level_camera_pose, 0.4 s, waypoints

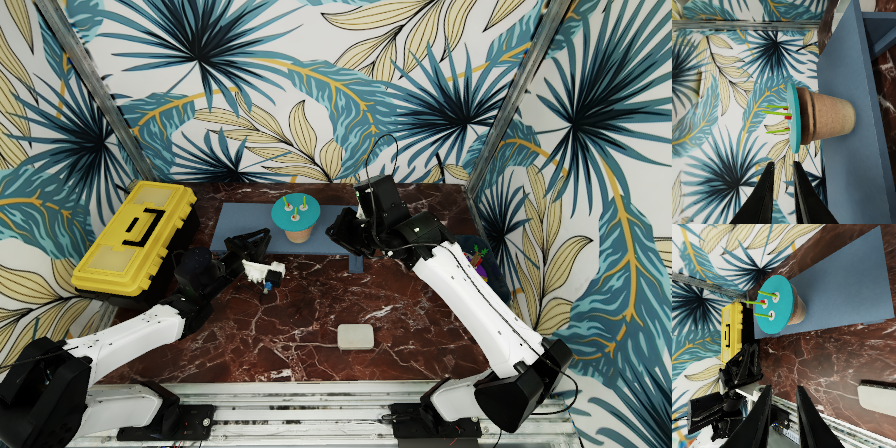R 10 568 424, -54 68 49, 75 66 -10, 25. L -155 637 468, 59 5 81, -3 100 -4, 17. Camera 882, 2 78 62, 100 -2 0
R502642356446568549575566490025 L461659367559505581497600496017

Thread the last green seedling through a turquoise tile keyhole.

R505639354445568549574566490085 L459659364559505581497600496077
